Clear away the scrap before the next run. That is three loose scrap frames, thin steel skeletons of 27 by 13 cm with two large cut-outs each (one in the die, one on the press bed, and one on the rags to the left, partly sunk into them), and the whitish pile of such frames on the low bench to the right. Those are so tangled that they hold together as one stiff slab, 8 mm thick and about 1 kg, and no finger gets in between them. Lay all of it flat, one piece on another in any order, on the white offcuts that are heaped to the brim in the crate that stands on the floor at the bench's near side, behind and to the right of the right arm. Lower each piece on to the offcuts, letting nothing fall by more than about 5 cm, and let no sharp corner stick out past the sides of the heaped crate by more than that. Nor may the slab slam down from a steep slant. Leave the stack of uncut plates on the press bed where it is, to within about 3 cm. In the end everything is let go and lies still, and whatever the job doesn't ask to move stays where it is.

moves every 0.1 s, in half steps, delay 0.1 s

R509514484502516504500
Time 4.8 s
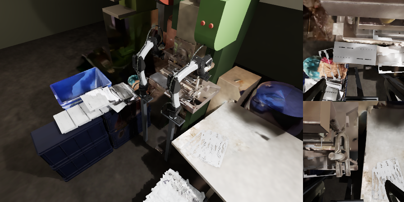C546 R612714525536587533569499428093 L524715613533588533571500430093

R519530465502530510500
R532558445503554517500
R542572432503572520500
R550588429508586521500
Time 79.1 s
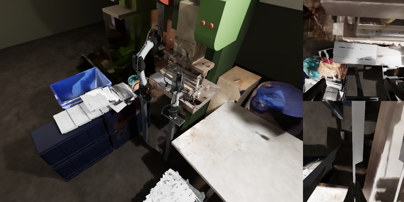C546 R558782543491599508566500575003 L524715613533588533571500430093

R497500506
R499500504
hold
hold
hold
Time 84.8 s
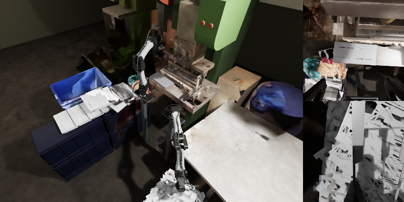C546 R570878361524596489450502413003 L524715613533588533571500430093

R488582533510516512497
R488564533510510510497
R490546537512504508497
R491536538512502508497
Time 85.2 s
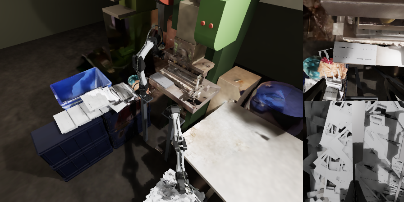C546 R570887360520597486443500418003 L524715613533588533571500430093

R491532541512502508497
R491532541510502507497
R493534540510500507497
R493532540510500507497
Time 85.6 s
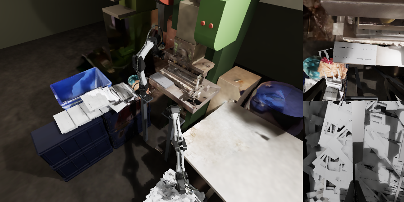C546 R569887360520597487443500418003 L524715613533588533571500430093

R495526531509500505497
R497520524506500503497
R498512517
R499504507
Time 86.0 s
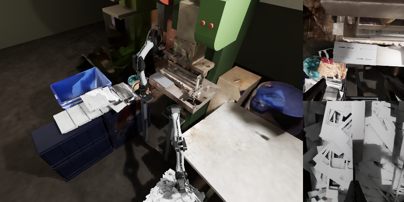C546 R569891364517598490443502418003 L524715613533588533571500430093

hold
R500496492
R500494489
R500494489
